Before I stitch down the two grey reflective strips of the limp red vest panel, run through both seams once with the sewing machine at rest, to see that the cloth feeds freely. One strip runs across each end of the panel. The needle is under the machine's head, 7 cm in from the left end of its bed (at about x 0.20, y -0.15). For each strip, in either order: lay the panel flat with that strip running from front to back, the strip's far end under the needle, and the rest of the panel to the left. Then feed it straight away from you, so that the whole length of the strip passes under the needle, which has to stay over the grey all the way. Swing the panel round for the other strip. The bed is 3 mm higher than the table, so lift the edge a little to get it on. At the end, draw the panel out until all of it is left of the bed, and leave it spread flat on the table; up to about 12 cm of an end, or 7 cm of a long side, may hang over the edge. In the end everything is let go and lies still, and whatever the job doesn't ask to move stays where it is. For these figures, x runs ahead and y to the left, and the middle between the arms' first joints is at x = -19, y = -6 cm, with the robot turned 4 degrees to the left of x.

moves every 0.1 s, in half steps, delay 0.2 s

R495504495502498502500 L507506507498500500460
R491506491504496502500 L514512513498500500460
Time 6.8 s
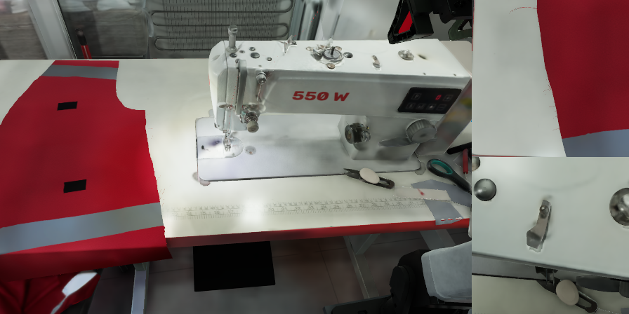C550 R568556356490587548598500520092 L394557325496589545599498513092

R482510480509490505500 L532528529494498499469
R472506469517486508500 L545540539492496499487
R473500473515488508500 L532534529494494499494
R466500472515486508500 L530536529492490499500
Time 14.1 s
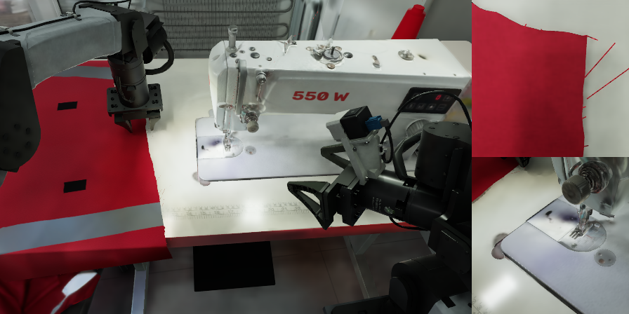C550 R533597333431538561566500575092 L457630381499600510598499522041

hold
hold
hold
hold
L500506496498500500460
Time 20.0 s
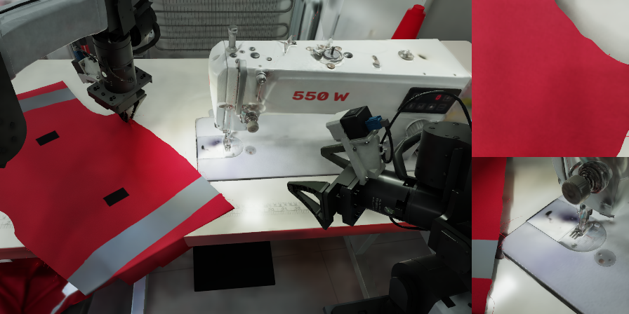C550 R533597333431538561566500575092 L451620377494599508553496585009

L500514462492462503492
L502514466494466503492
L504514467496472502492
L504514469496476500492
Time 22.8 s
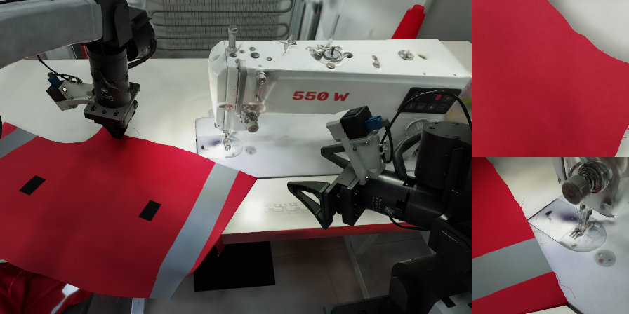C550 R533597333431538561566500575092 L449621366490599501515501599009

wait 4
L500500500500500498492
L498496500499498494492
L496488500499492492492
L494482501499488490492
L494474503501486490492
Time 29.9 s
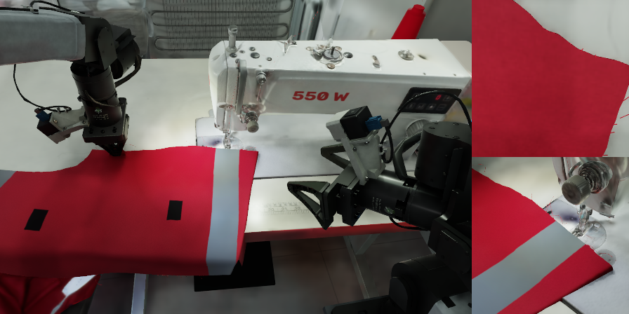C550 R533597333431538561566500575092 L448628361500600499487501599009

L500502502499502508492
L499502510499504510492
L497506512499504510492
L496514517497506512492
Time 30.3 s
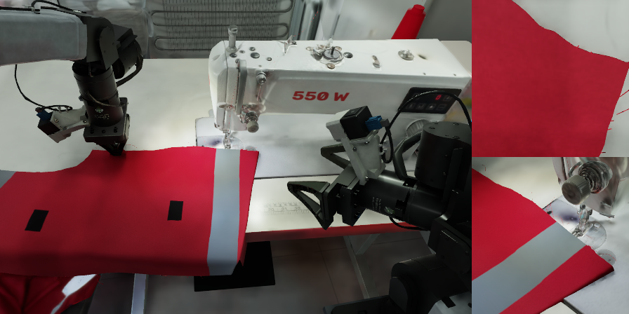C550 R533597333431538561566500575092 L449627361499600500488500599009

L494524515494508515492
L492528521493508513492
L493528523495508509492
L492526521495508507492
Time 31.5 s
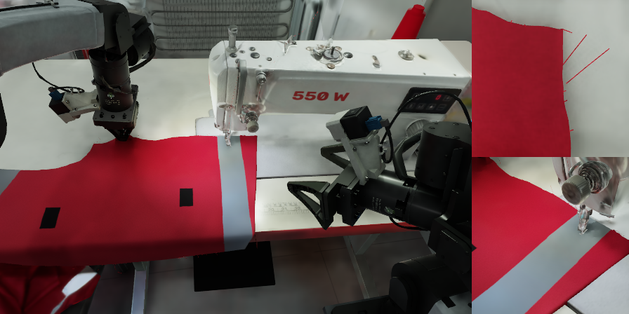C550 R533597333431538561566500575092 L450625369493600502495498600009

L486526504494504503492
L486528504494502503492
L486528504494502503492
L486528504494502503492
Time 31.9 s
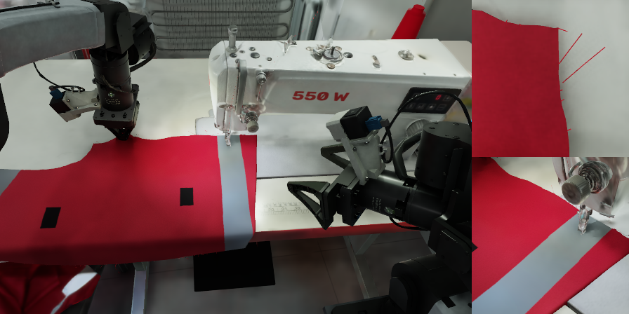C550 R533597333431538561566500575092 L450625369493600502495498600009

L488524503494502503492
L488514503
L492504503
L496498502
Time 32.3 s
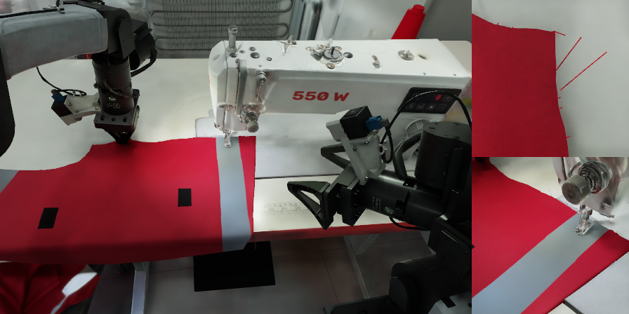C550 R533597333431538561566500575092 L449629369492600500497500600009

hold
hold
hold
hold
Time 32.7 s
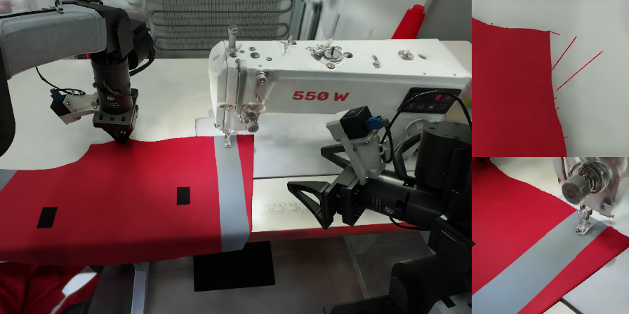C550 R533597333431538561566500575092 L449628370492600500497500600009

hold
L500500498
L500500496
L499500494500504500492
L501500492500508500492
L500498486500514500492
L500498482498516500492
L502490480500518500492
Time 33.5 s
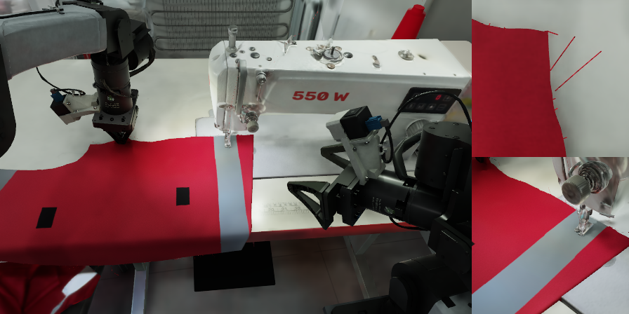C550 R533597333431538561566500575092 L449629370491600499498501600009

L504484479502520500492
L506482479502520500492
L506482479502520500492
L506482483502516500492
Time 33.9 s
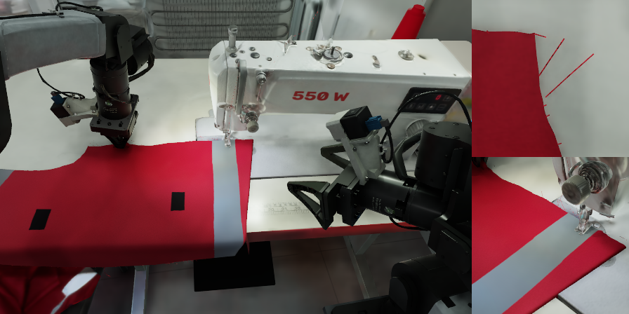C550 R533597333431538561566500575092 L448630368491600499505502600009

L506482485502514500492
L507482487504510498492
L509480489504508498492
L509480489504506498492
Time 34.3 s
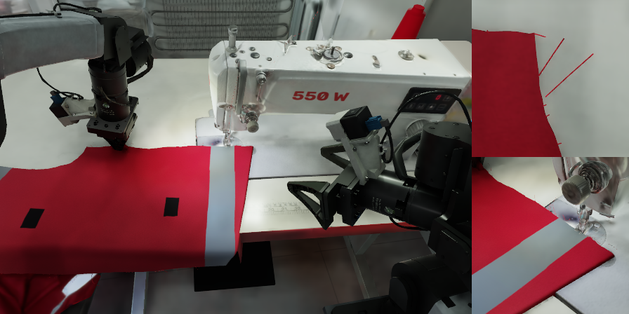C550 R533597333431538561566500575092 L447630367491600499510502599009

L509480489504506498492
L509482493
L510484497
L508488501
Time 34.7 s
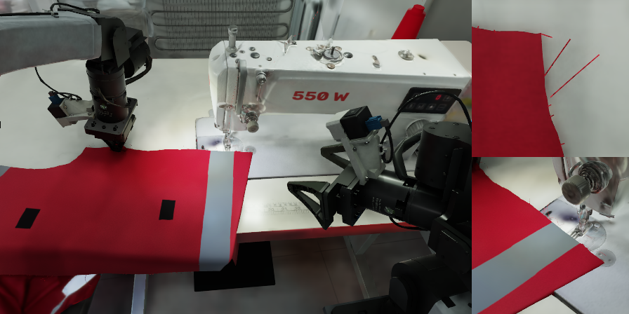C550 R533597333431538561566500575092 L447630366491600499512502599009

L506492501
L504498502
hold
hold
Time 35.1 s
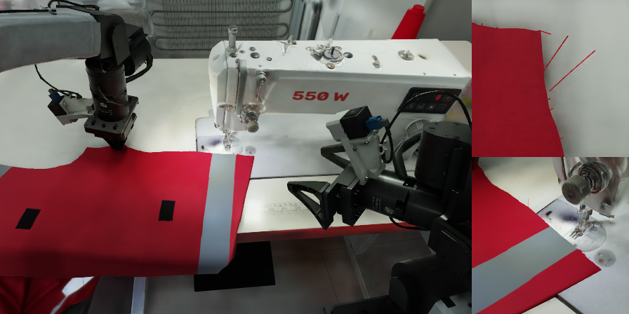C550 R533597333431538561566500575092 L448628365491600500514501599009

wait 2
L500500502
L500500504
L501500508500498500492
L502498514500496500492
L503498522
L501502526500494500492
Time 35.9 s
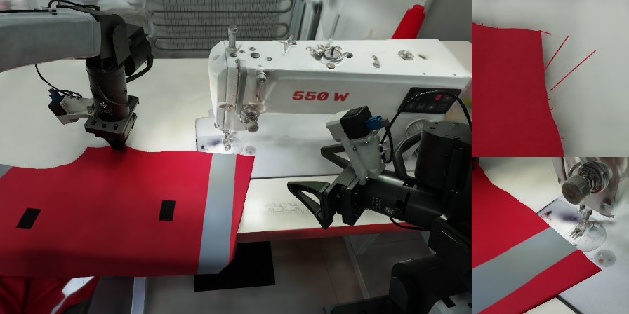C550 R533597333431538561566500575092 L448628366491600501514500599009

L499514524496492500492
L497526523494492503492
L492536521492490503492
L490534521492488503492
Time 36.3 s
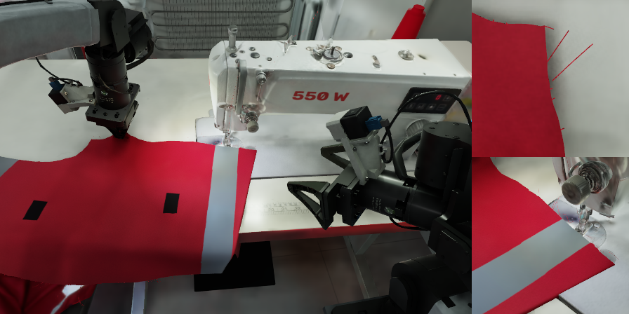C550 R533597333431538561566500575092 L450623369493600504513497599009

L491532523494488503492
L491532525496488502492
L489532523496486502492
L485534524496486502492
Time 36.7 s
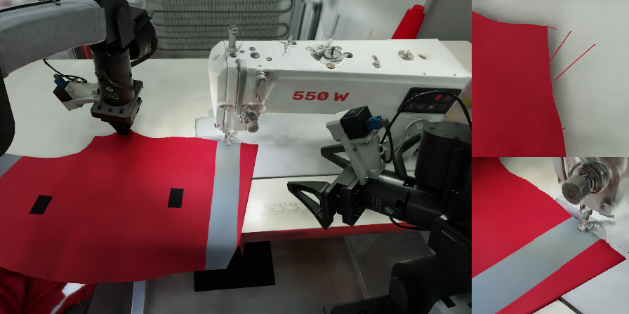C550 R533597333431538561566500575092 L451624372493600504511497599009

L483534524498486502492
L481532526498486502492
L477532529500484502492
L475532531502484502492
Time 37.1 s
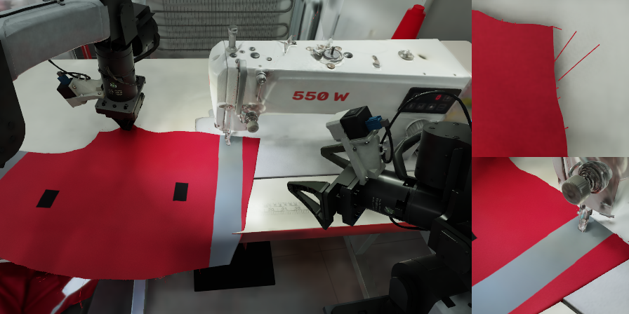C550 R533597333431538561566500575092 L452624375493600506509495599009

L473532531504484504492
L474532535506484503492
L474532537509484505492
L472530537509482505492
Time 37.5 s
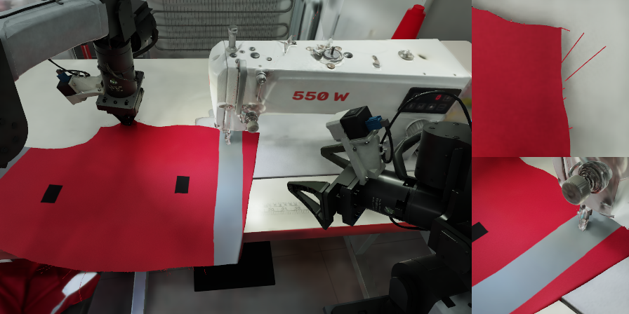C550 R533597333431538561566500575092 L451623378494599508505492600009

L470530536507482505492
L470530536507482505492
L471530542511484505492
L471532542511484507492
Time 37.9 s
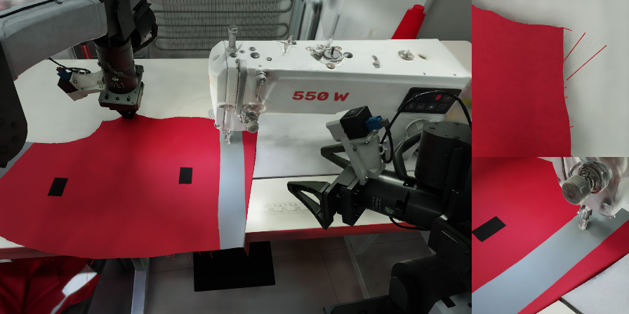C550 R533597333431538561566500575092 L451622383494599516500484599009

L470532536509486507492
L467534530505486507492
L467536528503488506492
L468538520501488506492
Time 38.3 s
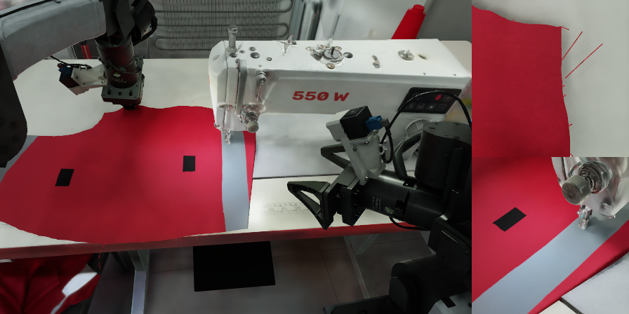C550 R533597333431538561566500575092 L451621389494597525497475597009

L471536524501490506492
L470536522501490506492
L471536524503490506492
L471536524503490506492
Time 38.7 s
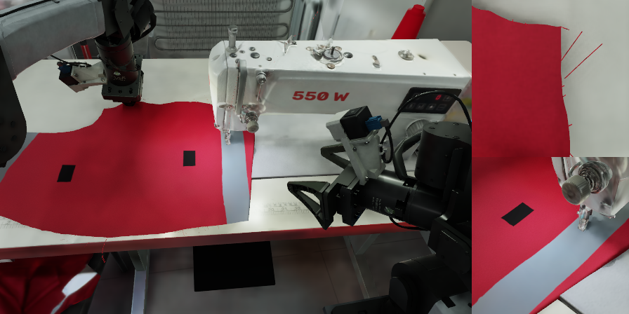C550 R533597333431538561566500575092 L450621391493596528496472596009

L470538516499490506492
L469542510495490507492
L471542509495490505492
L471542509495490505492
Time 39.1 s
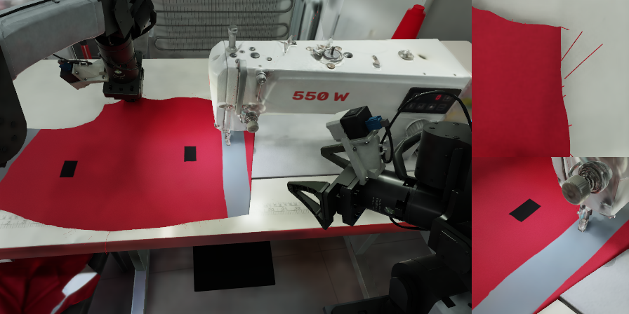C550 R533597333431538561566500575092 L450620394493595532495468595009

L471542509495490505492
L473540509495492505492
L473542509495492505492
L476536505495492505492
L484520502496496504492
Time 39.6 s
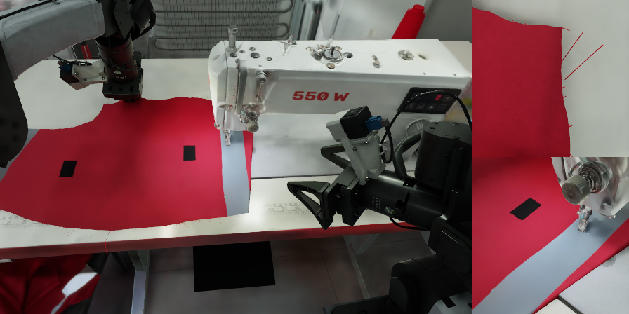C550 R533597333431538561566500575092 L449622394492595531494468595009

L494504503
L500494502
L502496500
hold
